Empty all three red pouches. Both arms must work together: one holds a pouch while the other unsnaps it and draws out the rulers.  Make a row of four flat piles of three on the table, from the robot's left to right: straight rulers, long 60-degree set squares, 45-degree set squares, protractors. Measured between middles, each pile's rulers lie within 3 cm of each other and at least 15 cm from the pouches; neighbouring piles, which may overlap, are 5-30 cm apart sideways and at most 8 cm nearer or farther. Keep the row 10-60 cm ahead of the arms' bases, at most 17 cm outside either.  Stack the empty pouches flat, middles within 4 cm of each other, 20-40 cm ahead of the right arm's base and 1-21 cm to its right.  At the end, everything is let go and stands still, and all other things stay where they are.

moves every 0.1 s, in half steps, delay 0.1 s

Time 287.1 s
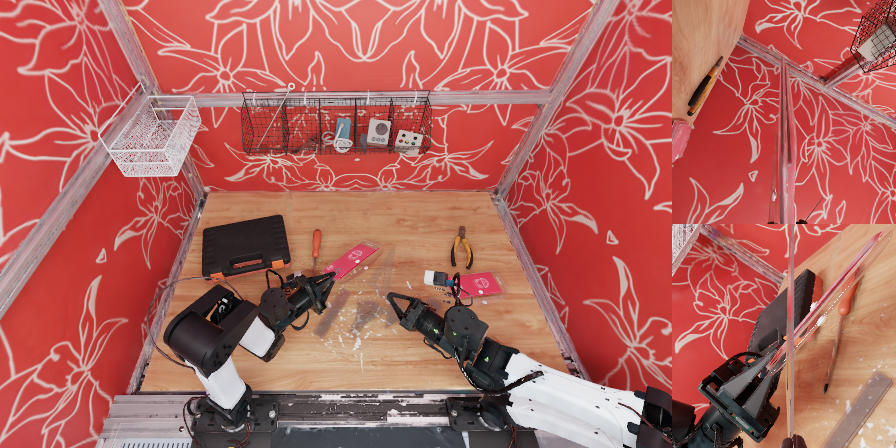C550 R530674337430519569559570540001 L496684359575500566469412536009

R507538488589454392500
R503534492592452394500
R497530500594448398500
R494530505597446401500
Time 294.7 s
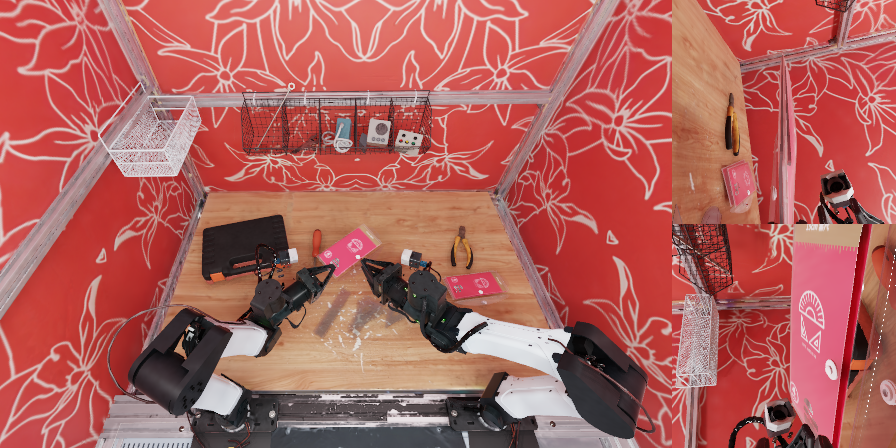C550 R513670358436516575511599488022 L496675359576500565513402484009

R492482504513500512500
R500486503512502511500
R500504503507502508500
R500528503
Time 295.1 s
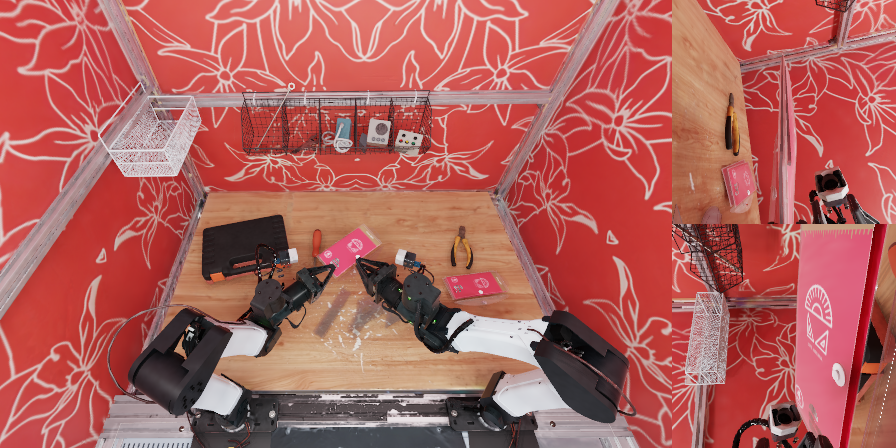C550 R512666359436508576505600494022 L496675359576500565513402484009

R499548502500500497500
R499554502496498495500 L499504502502500504500
R498546503496498495500 L499506502504500508500
R499532502 L500504500512500514500
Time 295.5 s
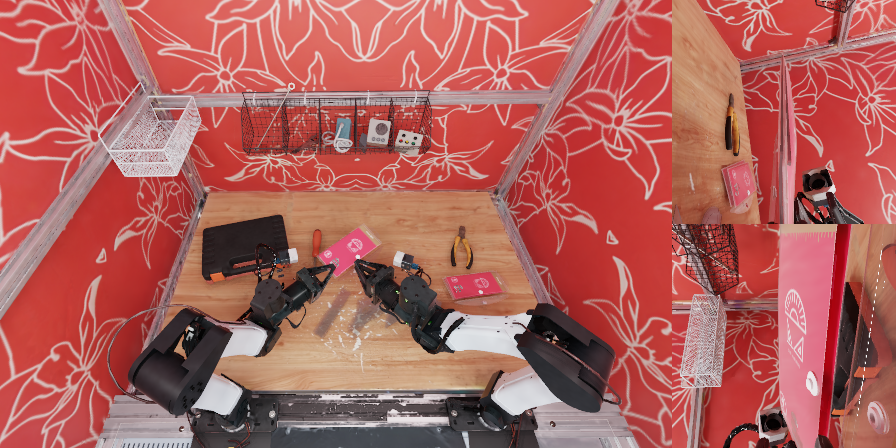C550 R511672360436509577507600493022 L495675360576499565514402483009

R502524501 L502502497516500519500
R504518498 L502498497522500521500
R504516498 L504492495523500522500
R504518498 L503484492526502519500
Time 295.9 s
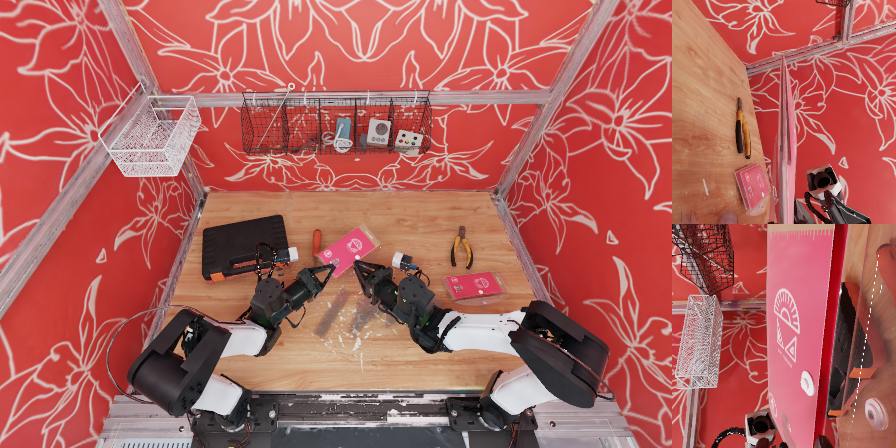C550 R511672360436510577507600493022 L495675360576501565521405477009

R504518498 L504478491524502515500
R502518497 L506484492517502510500
R502514497 L505490494510502507500
R501506498 L505496494504502505500
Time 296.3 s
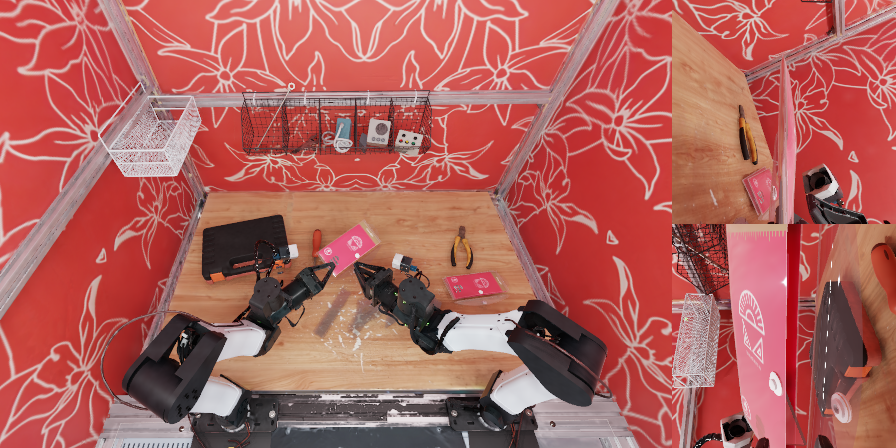C550 R511675359436511576508599493022 L495673359576499565527410467009

L505498494
L505496494
L505498494
L504498495
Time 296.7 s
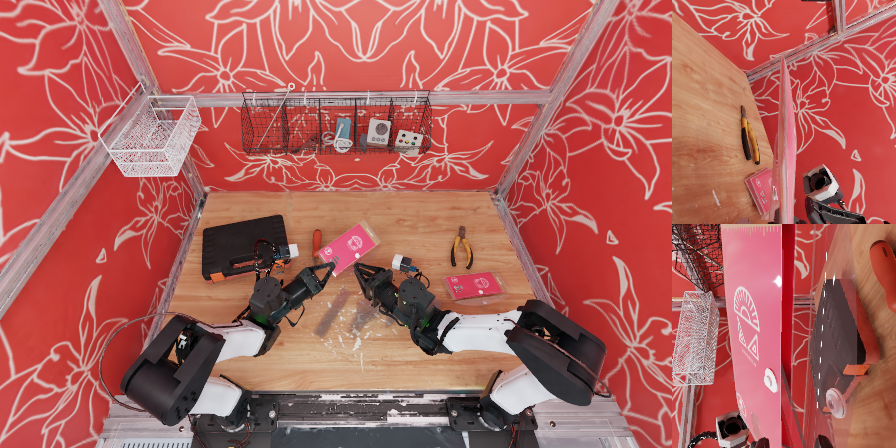C550 R511674359436510576508599493022 L495672359576500565528410467009

L502500497
hold
hold
hold
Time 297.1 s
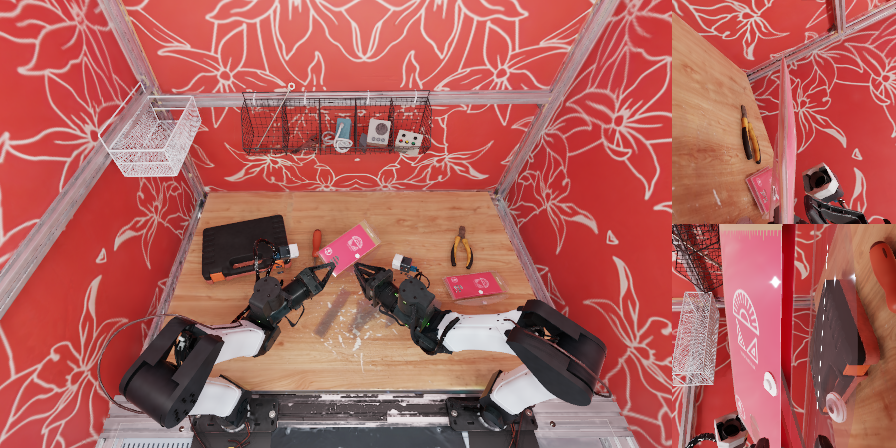C550 R511675359436510576508599493022 L496672359576500565529410466009

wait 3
L499498502485500484500
L498498503471500468500
L498504503463502460500
R500504500 L495508504460502457500
R500506500 L493510502460500457500
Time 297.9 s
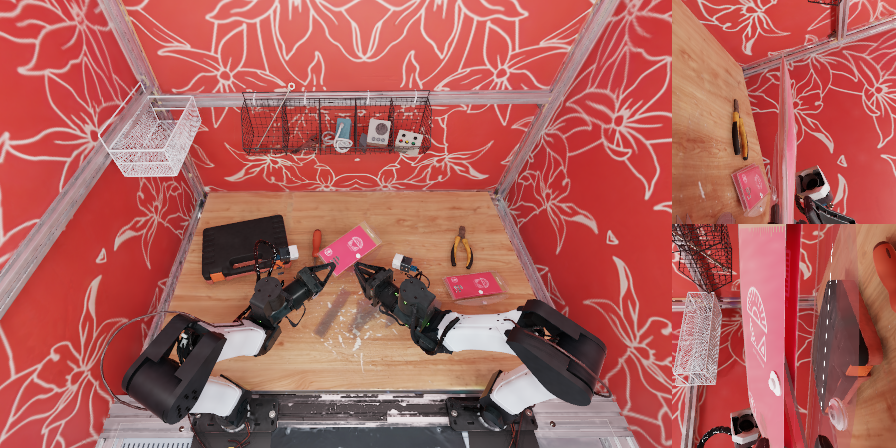C550 R511674359436509576507600494022 L496674360576500565517403480009

R500506500 L493512500460500457500
R498506499 L494520498463500462500
R500506500 L494528498466500469500
R500506500 L495522496477500478500
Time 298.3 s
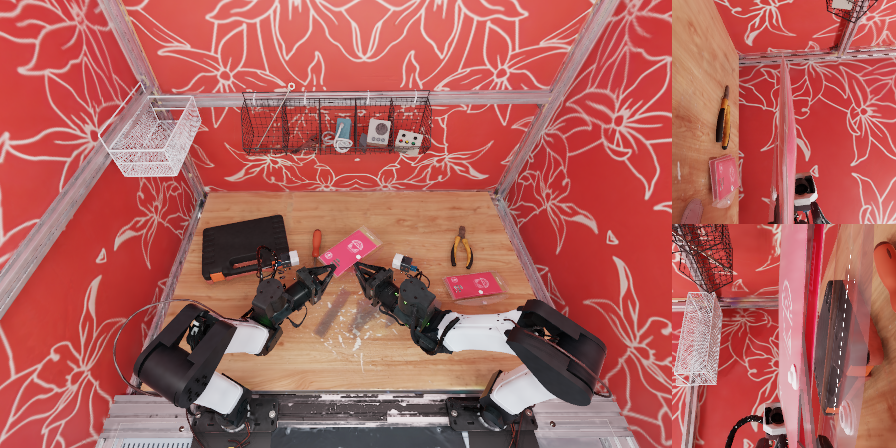C550 R511674359436509576507600493022 L496677360576500565501400499009

R498504499 L494514495484500485500
L494508495492500491500
L494506495495500494500
L494506495496500495500
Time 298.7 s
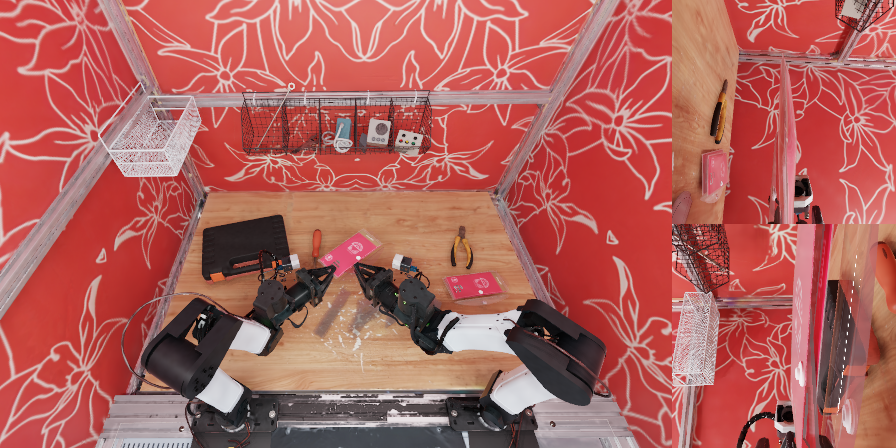C550 R511675359436510576507599493022 L496678360576500565497400504009

L494506495496500495500
L494504495
L494502498
L497500500
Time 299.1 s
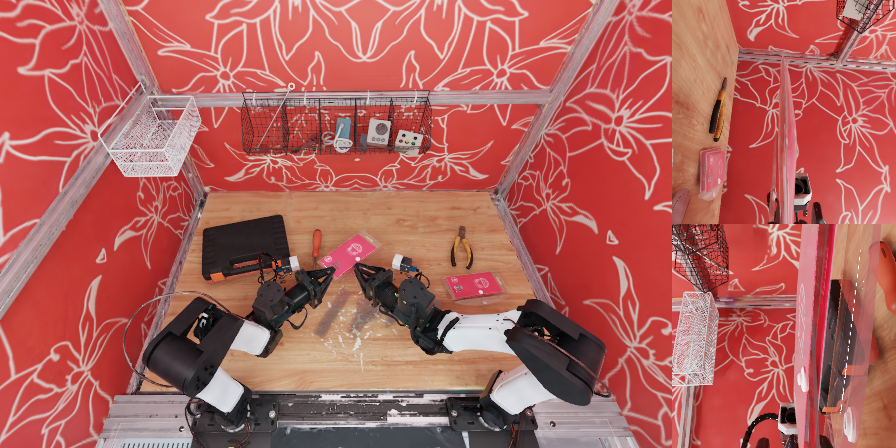C550 R511675359436510576508599493022 L495679360576500565495400506009

hold
hold
R497500500502502501495 L499500502500498500505
R497500500502502504495
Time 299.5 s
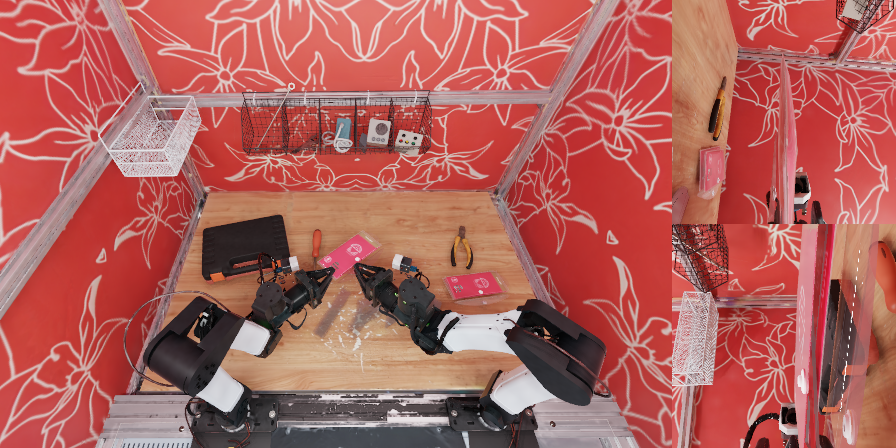C550 R511675359436511576508599493020 L495679360576500565494400506009

R494508498502502501490
R492512497500502500492
R494510495500502500493
R496506495500500500495
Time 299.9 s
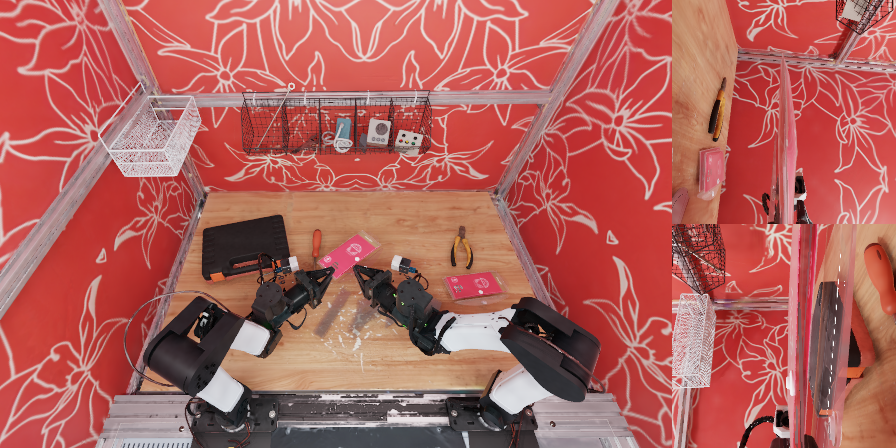C550 R510677360437511577508599492007 L495679360576500565494400506009

R504504488499500502495
R512502481
R524506471498502499500
R534510461496502495500
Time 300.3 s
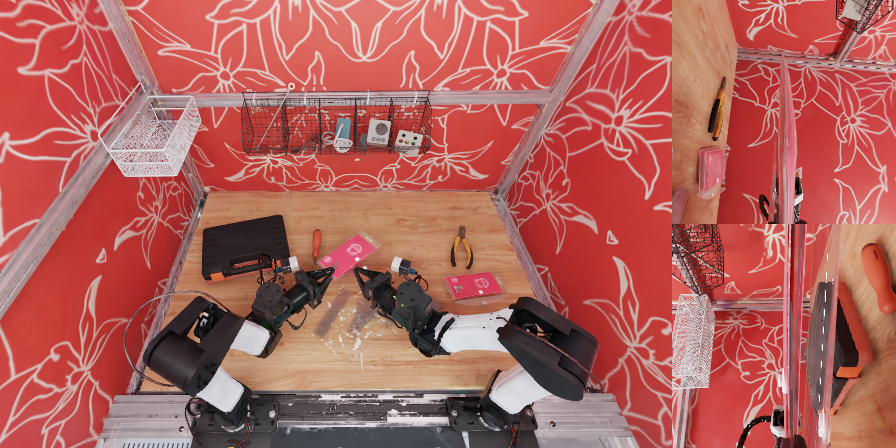C550 R511677358437511577508599493001 L495679359576500565494400506009

R549512444493502492500
R560516433493502490500
R568504423495502494500
R566494422500500497500
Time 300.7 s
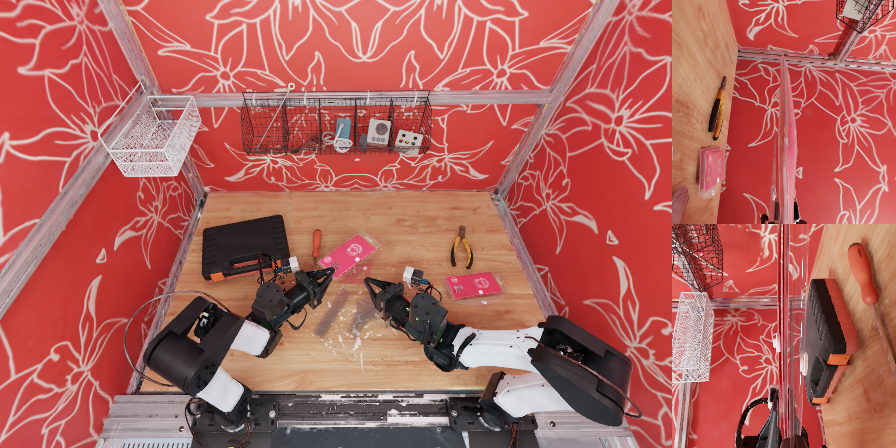C550 R520677348437513576510599491001 L495679359576500565494400506009

R550482437503500502500
R534478455504500505500
R517488478
R510498490
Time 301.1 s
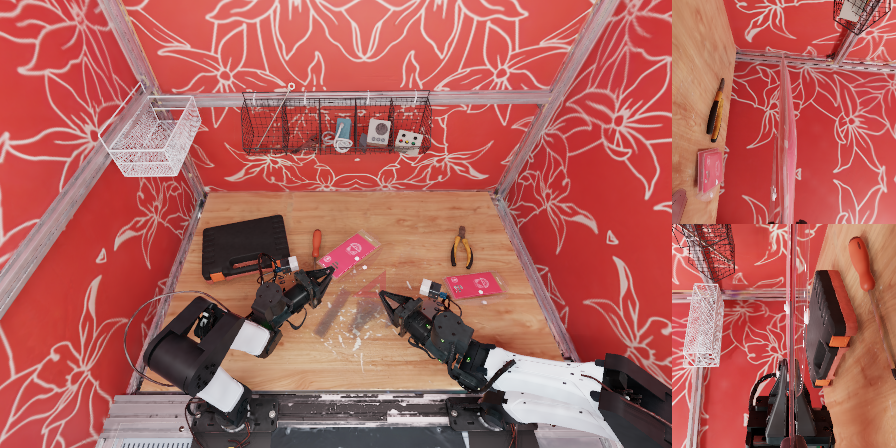C550 R526673339436510576508599493001 L495679360576499565494400505009

R506502495
R505498496
R504494495
R502490497
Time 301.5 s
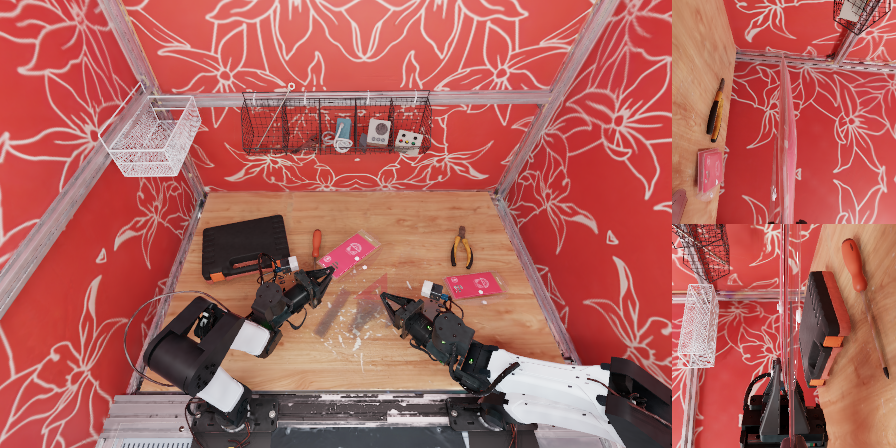C550 R526675339436512576510599492001 L495679360576499565494400505009

R502490497
R501492498
R501496498
hold
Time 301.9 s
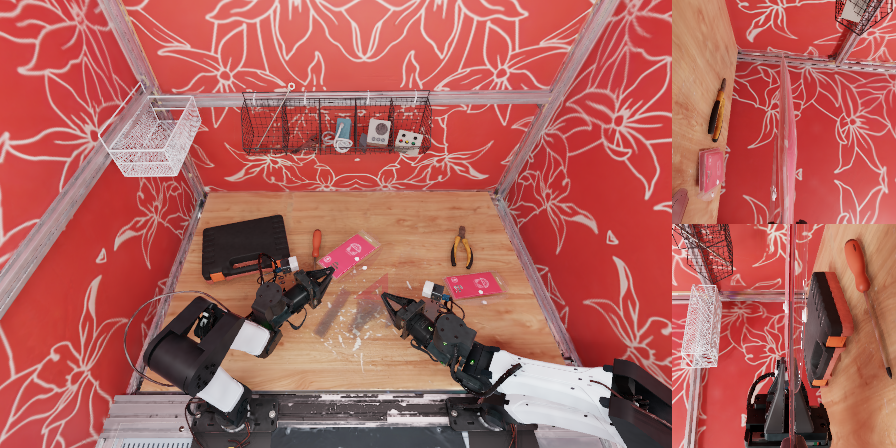C550 R527674339436511576509599493001 L495679360576500565494400506009

hold
R499494502
R499494502
R489520484496480492500
R480546467489460482500
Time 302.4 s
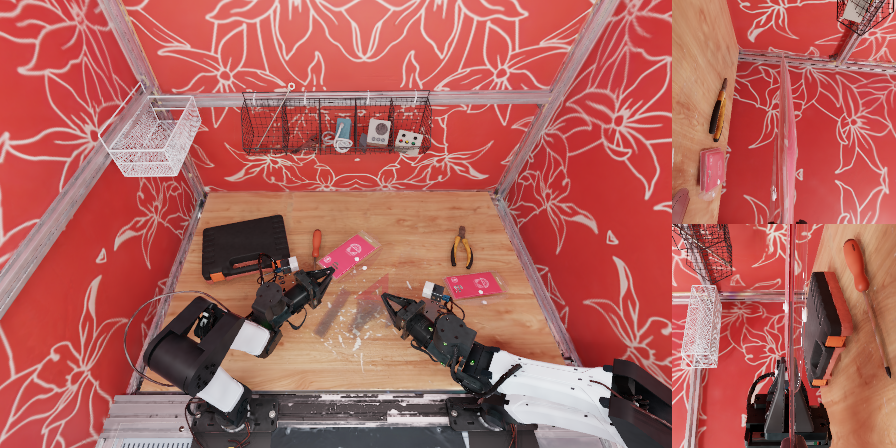C550 R526674338436511576508599492001 L495679360576500565495400506009

R496584465481446468500
R517616470476440455500
R550634490470444450500
R568640499466446449500
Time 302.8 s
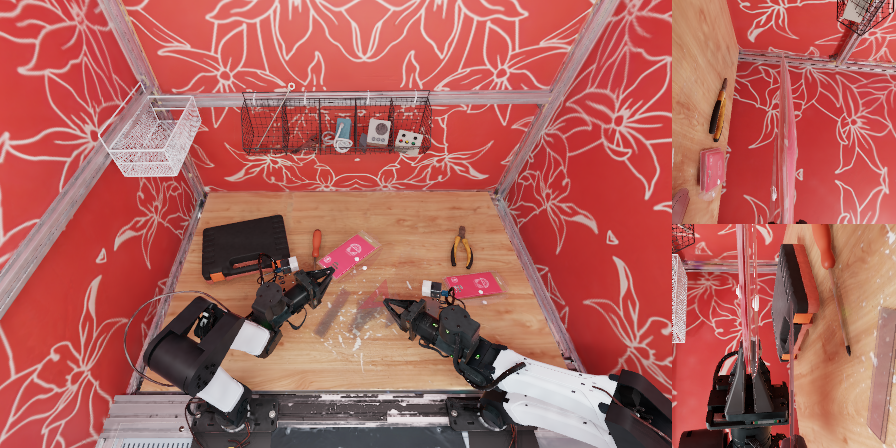C550 R531686340427528562525596486001 L495679360576500565495400506009

R568614519468458459500
R558574533478464473500
R525540524490470487500
R506530509498474496500
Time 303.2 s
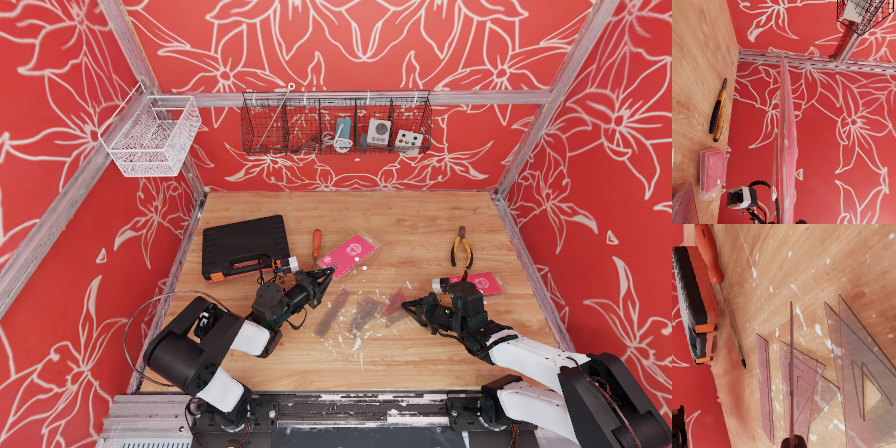C550 R544702346430551550543586472001 L495679360576500565495400506009

R495538486495480496500
R495538484493486500500
R496524489497490500500
R496514492499492502500
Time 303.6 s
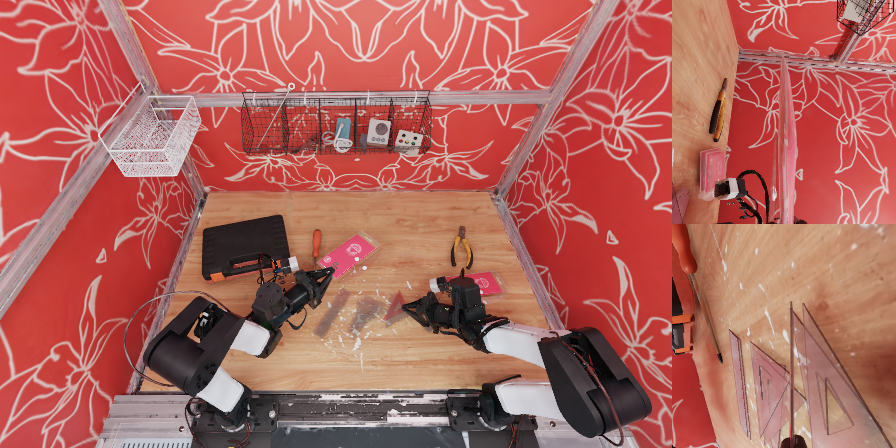C550 R544709346428555542547583471001 L495679360576500565495400506009

R498502496502494501500
R498500496502494501500
R498502496
R498502496
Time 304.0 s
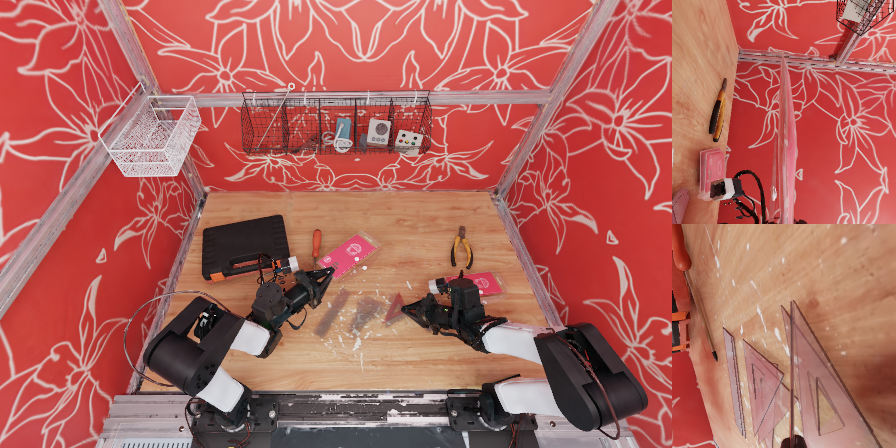C550 R544709346428555542547584472001 L495679360576500565495400506009

R498502496
hold
hold
hold
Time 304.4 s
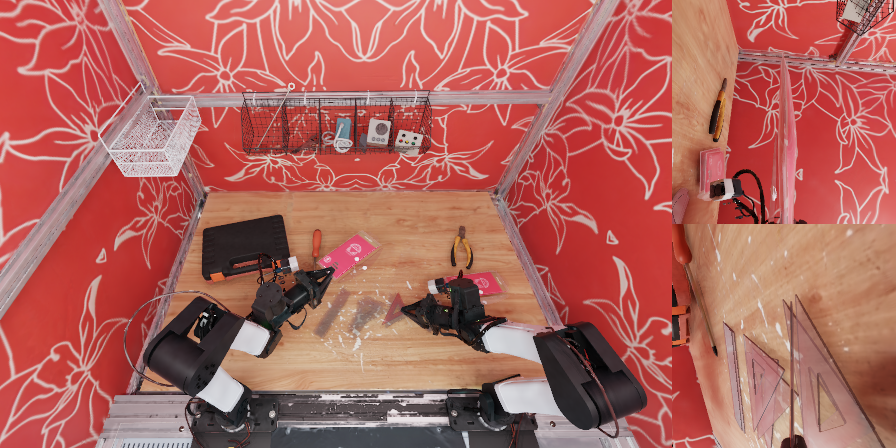C550 R544709345426554540547584474001 L495679360576500565495400506009

hold
hold
R502500501500502500522
R502500501500502500522
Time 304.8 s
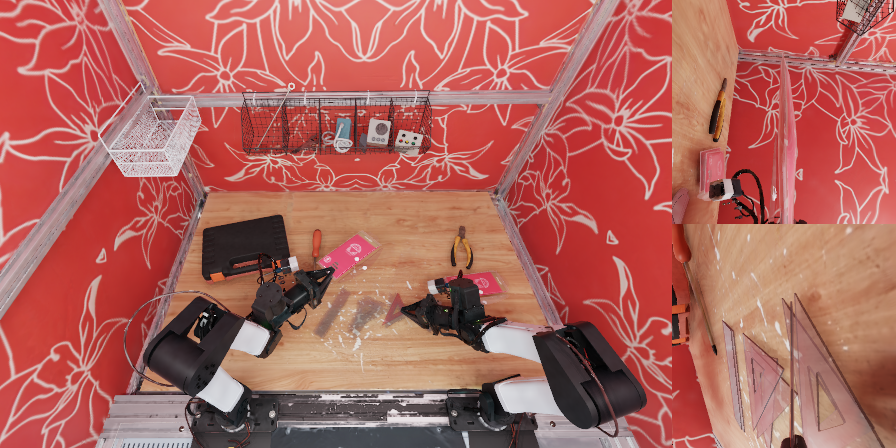C550 R544709345426554540547584473004 L495679360576500565495400506009

R502500501500500500515
hold
hold
hold
